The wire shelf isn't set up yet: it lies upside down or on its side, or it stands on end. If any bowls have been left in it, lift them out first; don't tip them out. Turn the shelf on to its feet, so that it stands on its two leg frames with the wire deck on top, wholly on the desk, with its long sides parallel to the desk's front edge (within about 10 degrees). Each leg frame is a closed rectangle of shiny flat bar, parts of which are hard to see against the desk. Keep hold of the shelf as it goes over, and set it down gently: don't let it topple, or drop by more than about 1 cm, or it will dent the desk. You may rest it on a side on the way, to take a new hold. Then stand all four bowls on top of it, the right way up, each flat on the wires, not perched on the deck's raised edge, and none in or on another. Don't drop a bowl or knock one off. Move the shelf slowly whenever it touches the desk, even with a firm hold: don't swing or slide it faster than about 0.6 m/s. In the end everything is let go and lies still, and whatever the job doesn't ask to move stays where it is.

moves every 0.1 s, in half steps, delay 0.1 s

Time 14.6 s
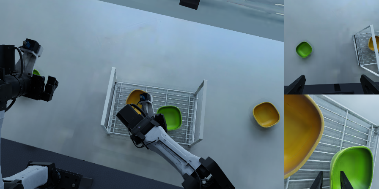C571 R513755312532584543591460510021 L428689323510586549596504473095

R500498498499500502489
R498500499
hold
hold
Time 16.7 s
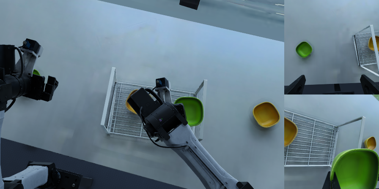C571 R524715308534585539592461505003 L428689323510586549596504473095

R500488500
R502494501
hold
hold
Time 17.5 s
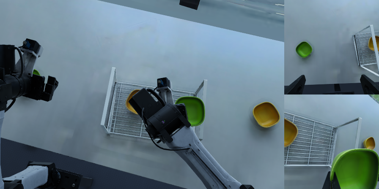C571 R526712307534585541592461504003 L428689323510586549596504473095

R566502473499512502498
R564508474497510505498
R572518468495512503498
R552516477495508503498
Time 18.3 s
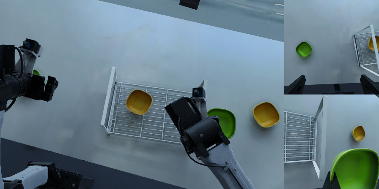C571 R550711298538585536592462493003 L428689323510586549596504473095

R542528477496506507498
R544548477494504508498
R553562472492506508498
R550572479496506507498
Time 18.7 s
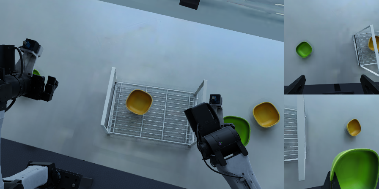C571 R560713292539586533592462488003 L428689323510586549596504473095

R534580487498504509498
R525590494498502509498
R511568503500500508498
R512568505502500508498
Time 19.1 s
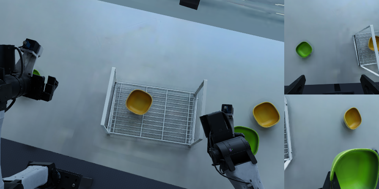C571 R569724287541587529591462485003 L428689323510586549596504473095

R516570504504500509498
R526586496502502510498
R516568500500502508498
R512566505502500510498
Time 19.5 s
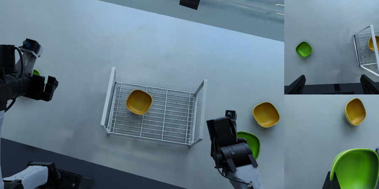C571 R574734285541587527591463483003 L428689323510586549596504473095

R514572507504500509498
R524588496502502508498
R514570499502500508498
R504560507504498509498
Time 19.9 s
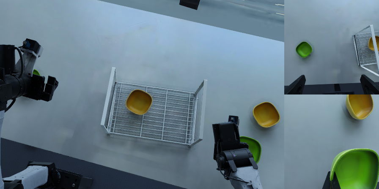C571 R579745283541588525591463481003 L428689323510586549596504473095

R498556515506498509498
R496562509504498507498
R495560505502498508498
R495554505500498508498
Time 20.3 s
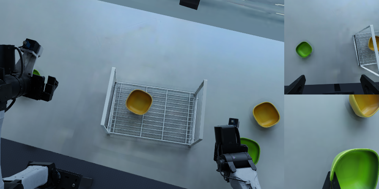C571 R580751284541587527591464480003 L428689323510586549596504473095

R495540505500500508498
R493538504500500506498
R492538502498498507498
R493542498498498507498
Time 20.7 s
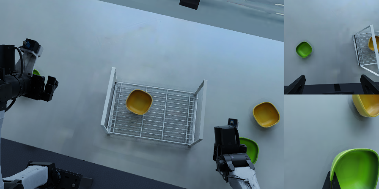C571 R581754285540587529591465479003 L428689323510586549596504473095

R493544496496498507498
R493544496496500507498
R493540496496500507498
R493534496498500507498
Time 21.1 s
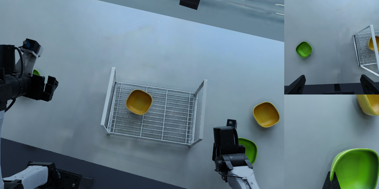C571 R581757285540587529591465480003 L428689323510586549596504473095

R493528496498500507498
R493524496498500507498
R492524494496500507498
R492524494495500505498
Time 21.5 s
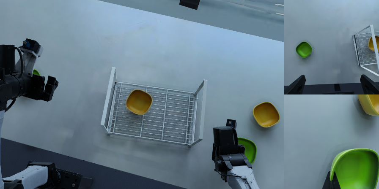C571 R580758285540587529591465480003 L428689323510586549596504473095

R494522493495500505498
R495514495
R498506499
hold
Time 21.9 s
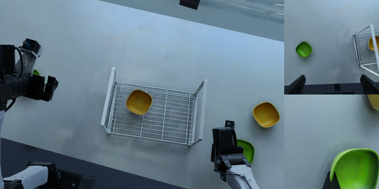C571 R580761284538588527592466481003 L428689323510586549596504473095

hold
hold
hold
R501500498500500500523
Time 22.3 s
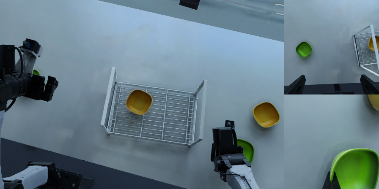C571 R579761284537588528592467481003 L428689323510586549596504473095

R501500498500500500523
R500500498500500500516
hold
hold
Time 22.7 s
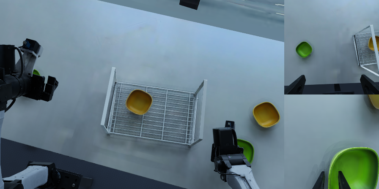C571 R580761284538589527592467481024 L428689323510586549596504473095

hold
R493476496 L518488483501502504460
R485454489 L535476467502504510460
R478434487503502505509 L558484459503504512460
R473420490509504510509 L564498459503500514474
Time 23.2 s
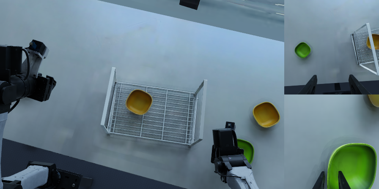C571 R579759283537589527592467480026 L433688321510586549594507468050

R475430490507506511505 L551510467503494512484
R476452487507506519500 L546532478501490512500
R479472489506508525500 L547544490501488512500
R482480492509508529500 L545542499503488512500
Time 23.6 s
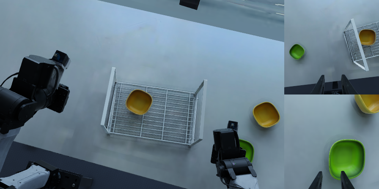C571 R575749282532589532594474477032 L445690314509587549592513462030

R481480499514508532500 L552538504506488509500
R480480503516508533500 L556540509508488508500
R480484501516508531500 L556544509508490508500
R478488501514508534500 L560546508508490508500
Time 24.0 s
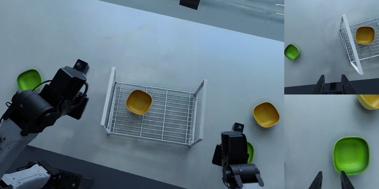C571 R574746282521591537595490471032 L455696312505587549590518460030

R478490501517508535500 L562544509508490508500
R478488503516508533500 L560540508508490508500
R477486506519506534500 L560544508508490508500
R475484508521506534500 L559546506508492508500
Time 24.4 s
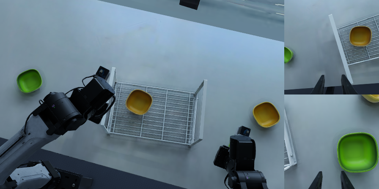C571 R572745281509590542593506465032 L466704311501587550589522460030

R478484510518506533500 L557544504508492508500
R476482510521506534500 L561544504509494510500
R474480513521506534500 L563546503509494510500
R476482510520506532500 L559542504509494510500
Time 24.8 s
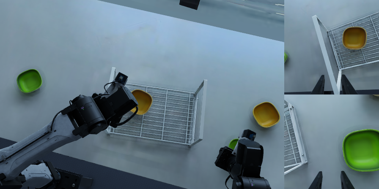C571 R570743281499587549589523461032 L477711310498586551587527459030

R476480512523506534500 L561540505508496508500
R476478512523506535500 L565534505510496506500
R478478512523506534500 L565528505510496506500
R477474514523504534500 L567532504510496506500
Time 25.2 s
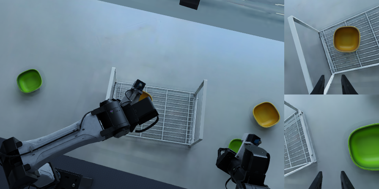C571 R568741281489582556582540459032 L487720308493586551585532458030

R475474514523504534500 L567536504510496508500
R476474512522504532500 L559536506510498508500
R476474512525504533500 L554546511511498510500
R478472512525504533500 L547550517509498510500
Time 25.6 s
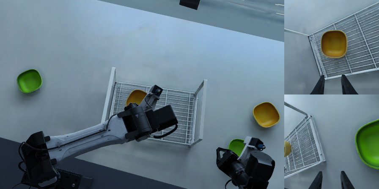C571 R566739281480575563573555459032 L499727307491585552583535457030

R481472513522504532500 L542550520509498510500
R483474513518500524500 L529534518508498508500
R483474513517500520500 L520528516510500506500
R484476512516500517500 L515524517509500504500
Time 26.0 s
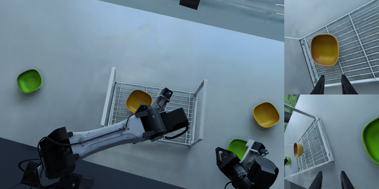C571 R564737281473566570562567460032 L505735309488584553581539457030

R486478510516500517500 L515526519510500506500
R490478511516500515500 L511530518506500509500
R492480510513500511500 L508530517506500509500
R492480510513498509500 L506522515506500509500
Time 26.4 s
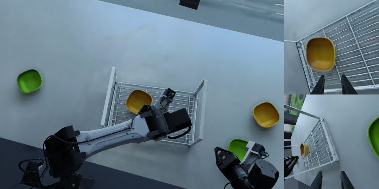C571 R563736281470561573556573462032 L507739310488583554581540457030

R492480510512498507500 L506514515508500506500
R494482508512498507500 L506514515506502507500
R494482508512498507500 L504516516506502509500
R494482508512498505500 L503514514506502509500
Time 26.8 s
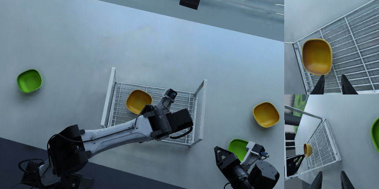C571 R562735282468559575553576463032 L509742311488583555581540457030

R494482508511498503500 L501510512506502509500
R496484507511498501500 L497506511506500507500
R496486507509496502500 L497502511506500507500
R496486507508496500500 L496502509506500507500
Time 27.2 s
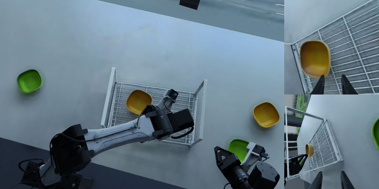C571 R562735282468557576551578463032 L510743311487583555580541457030

R496486507508496500500 L496502507506500507500
R498488507506498500500 L493504506504500507500
R499492504 L493504504501500506500
R499494502 L495502503
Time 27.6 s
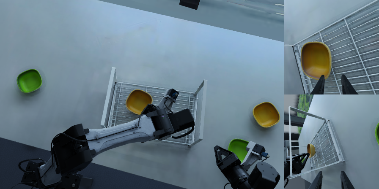C571 R562734282467555577551579466032 L510743312486581557580543458030

hold
hold
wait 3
L494520510
L491540523
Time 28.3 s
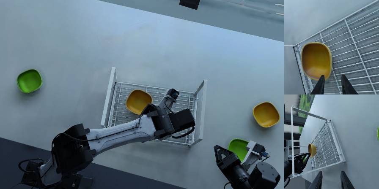C571 R562733283467554577551579467032 L510743313486581557579544458030

L487556532500496500500
L484568537
L491558531
L498544523
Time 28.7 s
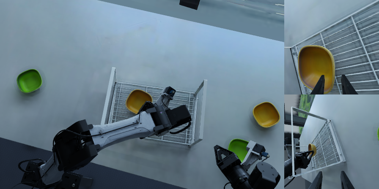C571 R562733283467554577551579467032 L507750317483581556579545459030

L503524514
L504514507
L501512504
L499512502
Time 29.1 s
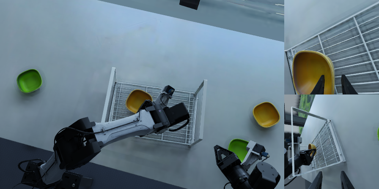C571 R562733283467554577551579467032 L507753319484581557580545459030

L496512501
L496510501
L498506500
hold
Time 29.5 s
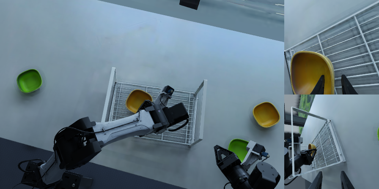C571 R562733283467554577551579467032 L507754319484581557580544459030

L501502498498500500470
L500500498498500500470
L500500498498500500489
hold
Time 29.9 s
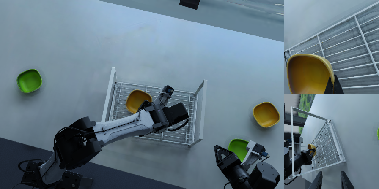C571 R562733283467554577551579467032 L507755320484581557580544459003

hold
hold
L500466498
L500432498
L496388501505500488498
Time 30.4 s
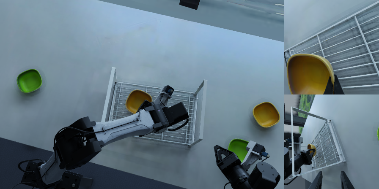C571 R562733283467554577551579467032 L507754319484581556580544459003

L489356505511498479498
L476332504517498467498
L483360504516498471498
L481364505519498467498
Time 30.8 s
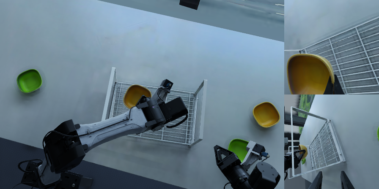C571 R562733283467554577551579467032 L506737320490580559584539461003

L476372502519498467498
L470360503519498462498
L471336509524498455498
L475326508527498450498
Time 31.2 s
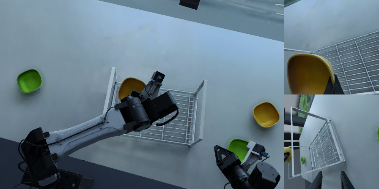C571 R562733283467554577551579466032 L502719320501576565589528465003

L455346511519496462498
L438366515512494474498
L450404514509496485498
L468440504506498492498
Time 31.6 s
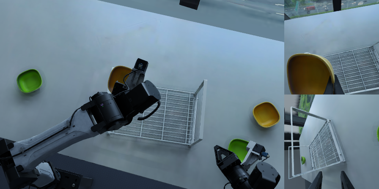C571 R562733283467554577551579466032 L495698324510570571594516470003

L490466492503504495498
L500474490503504495498
L502472493504504493498
L503468495506502490498
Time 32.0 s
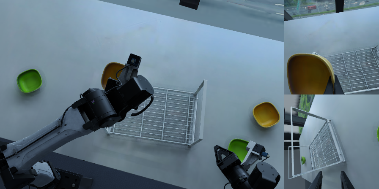C571 R562733283467554577551579466032 L492696324509570571594517471003

L503470495506502490498
L503472495506502490498
L503478497504502493498
L504488501
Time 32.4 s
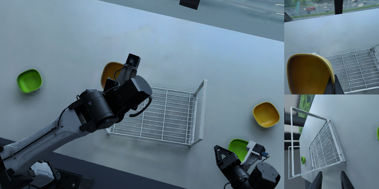C571 R562733283467554577551579466032 L492694323511569571594515471003

L505496503
L505502503
L502504501
L502504501
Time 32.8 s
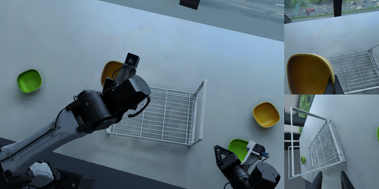C571 R562733283467554577551579466032 L492692323513568572595514470003

L500504502
L500506500
L500506500
L500506500
L500506500
L500506500
L475522506497498505498
L451540510494496508498
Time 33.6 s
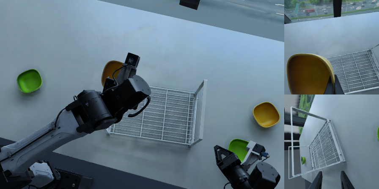C571 R562733283467554577551579466032 L492692323513568572595513470003

L451540508494498508498
L439532513496496507498
L439528513497498505498
L430538515494496508498
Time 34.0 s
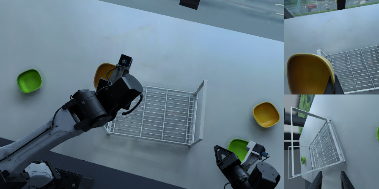C571 R562733283467554577551579466032 L484700325508571570594518471003

L449528511495498505498
L451528512495500505498
L447536511495500505498
L431546513494498508498
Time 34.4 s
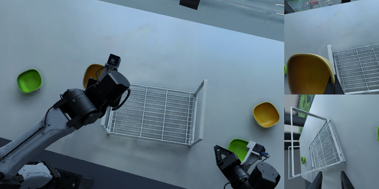C571 R562733283467554577551579466032 L475706327503574567594521473003

L447530511495498505498
L453528510495500505498
L450532512496500507498
L433546512494500510498
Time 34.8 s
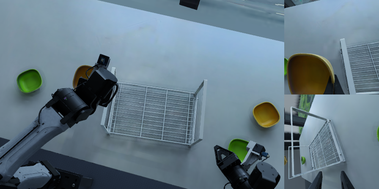C571 R562733283467554577551579466032 L466712329499576565594524474003

L447532511496500507498
L457536509496500507498
L459544510494500508498
L449562509490498511498
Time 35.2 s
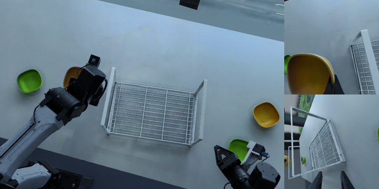C571 R562733283467554577551579466032 L457719331494578562593527475003

L458546506494498508498
L470550503494498510498
L476560504493498512498
L468580504487494515498
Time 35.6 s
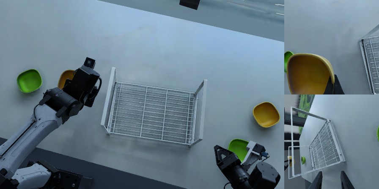C571 R562733283467554577551579466032 L450727331489581558592531475003

L470566505489494515498
L468568506489492515498
L468568506494492516498
L462580505492492518498
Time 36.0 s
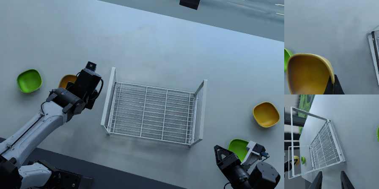C571 R562733283467554577551579466032 L447738331483583553590535474003

L466566504492492516498
L472556505495494514498
L481546507500494508498
L481550505500496508498
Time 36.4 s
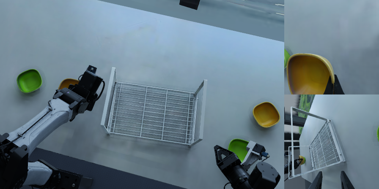C571 R562733283467554577551579466032 L444748331477584549589539474003

L482548500498496509498
L482540502498496509498
L484526504500496506498
L484524502500496506498
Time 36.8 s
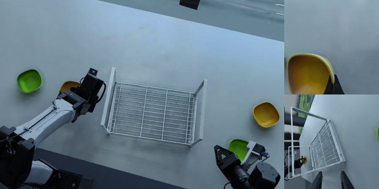C571 R562733283467554577551579466032 L444754332476584548588540474003

L483524498500496506498
L483528496498496507498
L483530496498496507498
L483530496498496507498
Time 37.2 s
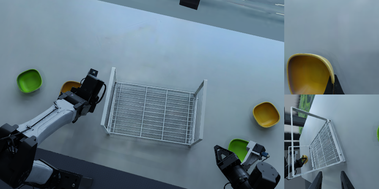C571 R562733283467554577551579466032 L444756332476584549588540475003

L483526496498496507498
L483520496498496507498
L483514496498496507498
L483510496498496507498
